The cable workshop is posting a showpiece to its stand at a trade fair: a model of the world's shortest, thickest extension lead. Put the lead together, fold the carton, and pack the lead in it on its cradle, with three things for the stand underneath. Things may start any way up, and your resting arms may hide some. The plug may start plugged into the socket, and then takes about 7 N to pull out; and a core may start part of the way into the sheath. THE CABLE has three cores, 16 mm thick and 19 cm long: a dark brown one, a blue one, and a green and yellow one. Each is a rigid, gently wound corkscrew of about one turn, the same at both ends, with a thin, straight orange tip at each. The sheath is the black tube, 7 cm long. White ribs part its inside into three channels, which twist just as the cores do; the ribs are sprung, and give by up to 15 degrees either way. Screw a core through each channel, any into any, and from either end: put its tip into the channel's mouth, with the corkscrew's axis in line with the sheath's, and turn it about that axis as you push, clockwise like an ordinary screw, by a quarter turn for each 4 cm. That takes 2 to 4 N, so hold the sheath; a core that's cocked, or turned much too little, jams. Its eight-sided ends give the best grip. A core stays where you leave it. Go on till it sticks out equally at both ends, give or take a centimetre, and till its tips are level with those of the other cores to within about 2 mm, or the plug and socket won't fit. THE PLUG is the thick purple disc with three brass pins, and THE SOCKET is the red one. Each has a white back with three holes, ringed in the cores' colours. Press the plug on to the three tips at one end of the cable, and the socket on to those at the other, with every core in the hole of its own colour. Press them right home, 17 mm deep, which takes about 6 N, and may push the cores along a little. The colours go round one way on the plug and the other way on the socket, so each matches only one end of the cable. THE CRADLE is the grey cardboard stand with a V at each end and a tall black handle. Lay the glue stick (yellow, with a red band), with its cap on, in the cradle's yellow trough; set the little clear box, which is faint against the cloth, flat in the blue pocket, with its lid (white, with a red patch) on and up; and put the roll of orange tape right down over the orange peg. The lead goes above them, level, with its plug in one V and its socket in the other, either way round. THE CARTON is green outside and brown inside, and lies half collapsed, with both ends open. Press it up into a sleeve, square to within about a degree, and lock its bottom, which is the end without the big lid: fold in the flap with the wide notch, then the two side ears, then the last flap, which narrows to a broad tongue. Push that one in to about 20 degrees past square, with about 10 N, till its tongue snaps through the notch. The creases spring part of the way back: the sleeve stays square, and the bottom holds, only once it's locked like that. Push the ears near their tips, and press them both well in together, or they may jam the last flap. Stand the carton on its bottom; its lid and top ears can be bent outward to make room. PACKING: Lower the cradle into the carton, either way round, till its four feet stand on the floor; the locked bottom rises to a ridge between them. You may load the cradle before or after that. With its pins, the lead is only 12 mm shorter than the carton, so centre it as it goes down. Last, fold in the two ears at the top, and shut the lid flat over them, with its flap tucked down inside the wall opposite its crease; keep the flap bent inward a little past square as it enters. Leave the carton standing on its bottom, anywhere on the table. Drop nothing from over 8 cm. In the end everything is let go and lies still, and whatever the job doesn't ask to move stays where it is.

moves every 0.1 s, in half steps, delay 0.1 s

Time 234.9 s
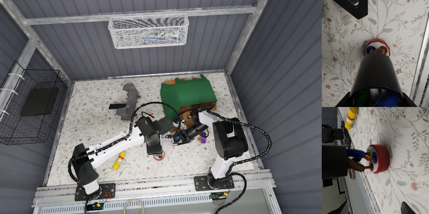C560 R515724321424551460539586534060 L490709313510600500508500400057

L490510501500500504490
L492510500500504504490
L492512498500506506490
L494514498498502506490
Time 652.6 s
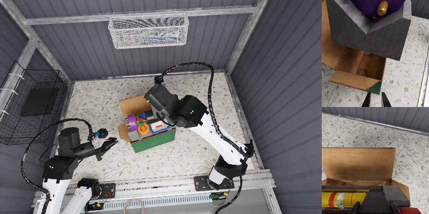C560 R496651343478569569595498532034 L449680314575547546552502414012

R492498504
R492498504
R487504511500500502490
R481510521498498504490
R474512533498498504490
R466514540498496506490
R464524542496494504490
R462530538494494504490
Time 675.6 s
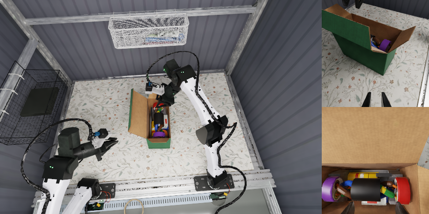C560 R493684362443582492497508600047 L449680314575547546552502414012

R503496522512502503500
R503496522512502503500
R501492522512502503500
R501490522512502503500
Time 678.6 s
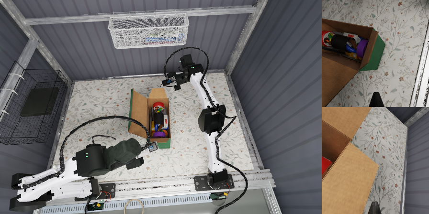C560 R498694398416555505469446578000 L482679302541580544528534410000

R503486520516500505500 L513518519518488531500
R505486520514500503500 L513512517519490529500
R505488520512502503500 L523510515517492529500
R505488518512502503500 L523518511515494529500
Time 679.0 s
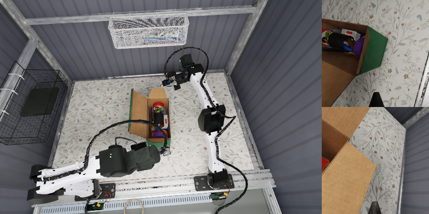C560 R497694398416554505469444577000 L488684302529583548523542412000

R505490518512502503500 L511514513515492525500
R505490518512502503500 L505504512515492521500
R505490518510502503500 L501498512513494517500
R505490518510502503500 L497496514513494515500
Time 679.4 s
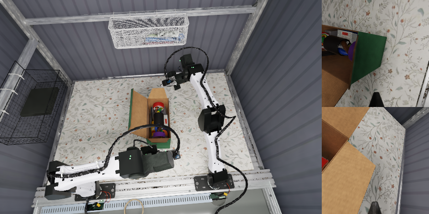C560 R497694398416554505469444576000 L493688302521584550518547413000

R505490518510502503500 L495498514511494515500
R505490518510502503500 L495500512511494515500
R505490518510502503500 L497500512511494515500
R505490518510502503500 L493498512511494513500
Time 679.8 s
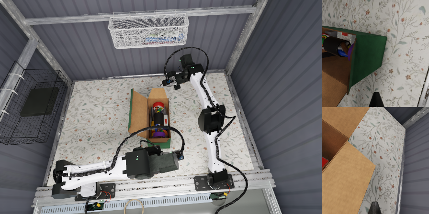C560 R497694399416554505469444576000 L495689302517585550516548414000

R505490516510502503500 L489492513512494509500
R503488510508502500500 L485492513510494507500
R502488502 L483492511508496504500
R500490498 L483492511508496504500
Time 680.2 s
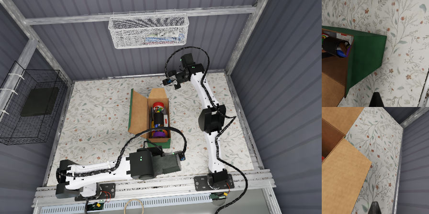C560 R498693400416553507470442575000 L495690302515585551515549414000

R500492498 L483492511508496504500
R500492498 L483492511508496504500
R500492498 L483492511508496504500
R500492496 L483494511506496504500
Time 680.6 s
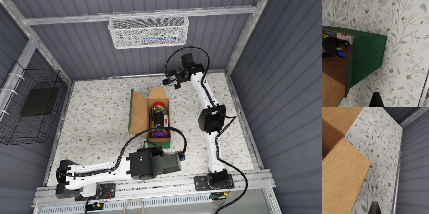C560 R498693400415553507470441575000 L495689302515584552515550414000

R500492496 L486494507506496504500
R500492496 L490496505
R500492496 L492496504
R500492496 L494496504
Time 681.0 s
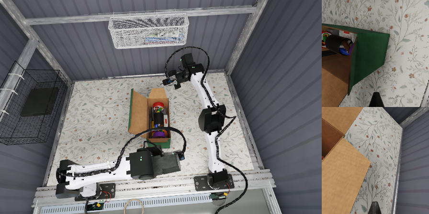C560 R498693400415553507470441575000 L494689303513584553515551415000

R500492496 L494496502
R500492496 L494496502
R500492496 L494496502
R500492496 L496496502
R500488496 L496496502
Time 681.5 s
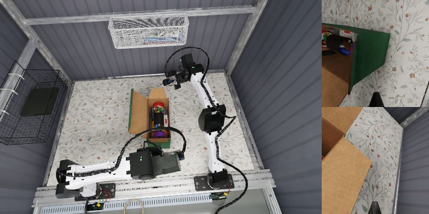C560 R498694400416553507469442575000 L493689303513584553515552416000

R500484498 L496496502
R502482498 L496496502
R500482498 L498496502
R500482498 L498496502
R500482498 L498496502
R500482498 L498496502
R500482498 L498496502
R500482498 L498496500
R500482498
R500482498
R500482498
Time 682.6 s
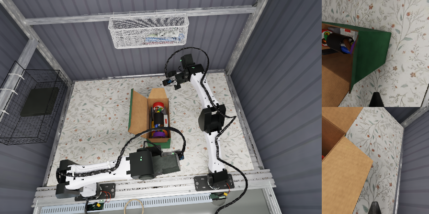C560 R498694400416553507470442576000 L493689303512583554515552416000

R500482498
R486500499500502496500 L503510510498500496500
R472518501498502494500 L507524518
R466514494500502494500 L510536531
R459512484 L512544543
R470506466 L519522553498504494500
R484492459 L525500555498506492500
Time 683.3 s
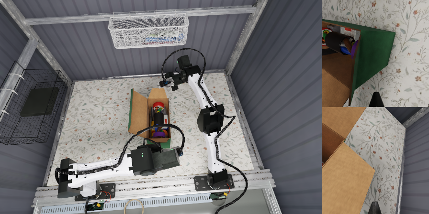C560 R493697397416555506468444576000 L492694310510583555517553417000

R496476454 L525486555498508492500
R497478446 L525482555498508494500
R495496440494502496500 L527490557498508496500
R495508440492502496500 L527502561498508498500
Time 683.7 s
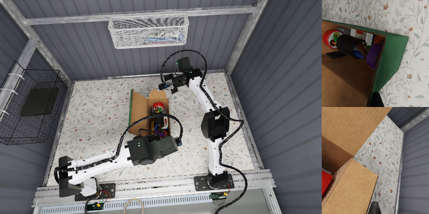C560 R493689389416553508470440574000 L492690319513582556520553418000

R493522438492502496500 L527516561496510500500
R493530438492502494500 L527524561496510500500
R495542444494502494500 L523546553494510502500
R497548452496504492500 L518564547492510504500
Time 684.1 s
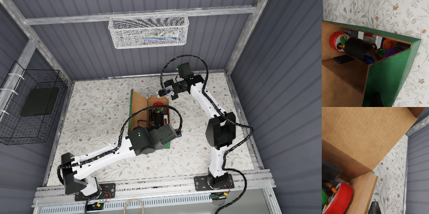C560 R493691378416554506469443576000 L492692328511583555518553417000

R498558462498504494500 L518574537492510504500
R498566470500506494500 L517582529492510504500
R503550484502504494500 L515544515494508502500
R506534492502504496500 L516506505496506500500
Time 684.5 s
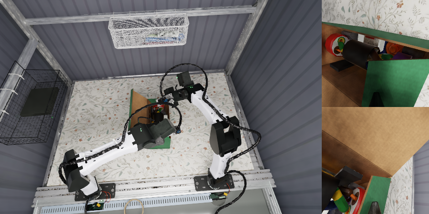C560 R493697372416554507469443576000 L492698333511583554516552416000

R508498500502502498500 L514482499
R510476499500500500500 L514468497500504498500
R518456497 L511458491
R524438495502498502500 L505452484
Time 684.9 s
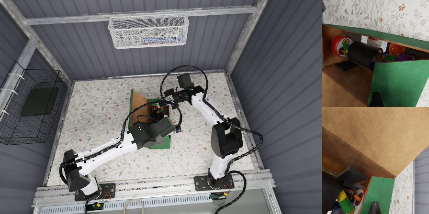C560 R494695371416554507469443576000 L493692333513582555517553417000

R534432494 L503450480
R539436490 L503454478
R531452488 L501474480496500506500
R521468487 L501490486496500508500
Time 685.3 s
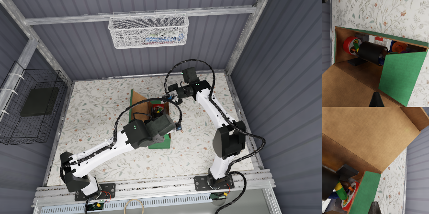C560 R499684372416553510471440574000 L493681330515581556517554418000

R513486487494496500500 L502506492496500508500
R507496490 L504514496496500508500
R502504496 L508516498496500504500
R502510500496498500500 L512514501
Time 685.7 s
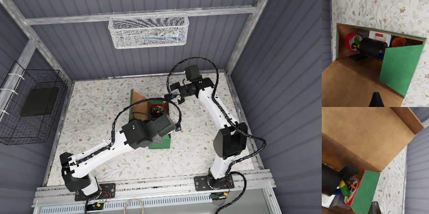C560 R500682370416554508469442575000 L491680329512582555516553417000

R500516502 L514514501496502500500
R500520504494500498500 L514514499
R500520504 L514514499
R500520504 L514514501
R500520504 L514514501
R500520504 L514514499
R500518502 L514514499
R500518502 L514514499
R500518502 L514514499
R500516504 L514514501
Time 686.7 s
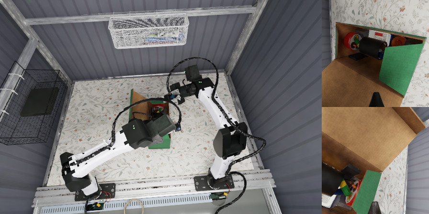C560 R500683370416554508469442576000 L491680329512582555517553417000

R500516504 L514514501
R500516504 L514514501
R500514502 L514514501
R500514502 L514514499
R500512502 L512512499
R500510502 L510506499
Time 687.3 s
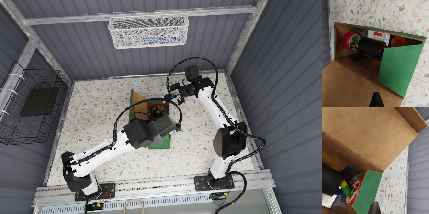C560 R500683370417555507469443576000 L492681329511583555516553417000

R500510502 L508502498
R500510502 L508502498
R500510502 L508502498
R500510502 L508502498
R500508502 L508502498
R500506500 L506502500
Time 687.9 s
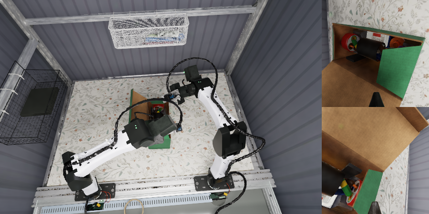C560 R500684370417555507469443576000 L492681329512583554516552416000

R500506500 L504502500
R500506500
R502506500
R500506500
R500506500
R500506500
R500506500
R500506500
R500506500
R504504492490506499521 L490478499497504488540
R507502484480512499521 L480456501495508476540
